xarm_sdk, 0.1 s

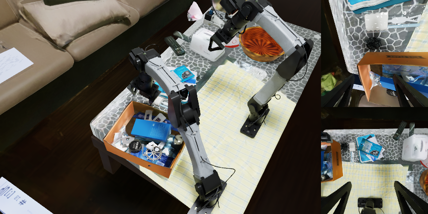R 274 -265 312, 48 3 -88, 2 -100 -2, 92. L 436 46 144, 16 0 -99, -98 -8 -16, 83. Camera -95 683 1060, 37 -53 -76, -82 -57 0
right.set_servo_cartesian([273.9, -265.5, 312.4, -178.7, -28.9, 0.6])
right.set_gripper_position(850)
left.set_servo_cartesian([436.5, 46.5, 143.6, -170.9, -0.6, -85.3])
left.set_gripper_position(769)

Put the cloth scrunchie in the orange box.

right.set_servo_cartesian([273.9, -265.4, 312.5, -178.6, -28.9, 0.6])
left.set_servo_cartesian([459.7, 5.2, 121.1, -167.9, 0.8, -80.6])
left.set_gripper_position(791)
